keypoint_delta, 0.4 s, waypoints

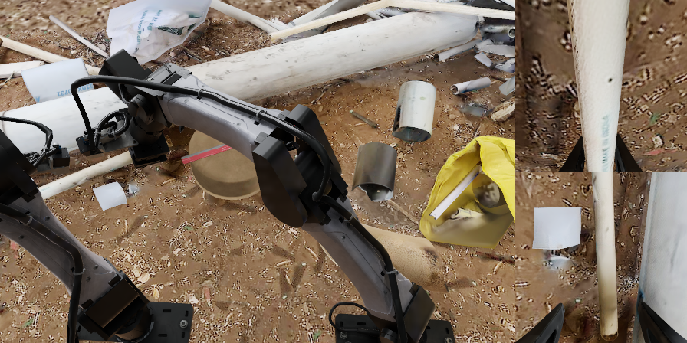R -247 615 454, -47 87 18, -40 -38 83, 68. L -466 671 372, 2 100 -4, 48 -4 -88, 25. Camera 699, 0 84 54, 100 0 0

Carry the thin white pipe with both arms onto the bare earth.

R478563504497497502496499492 L499490482485501523506498487
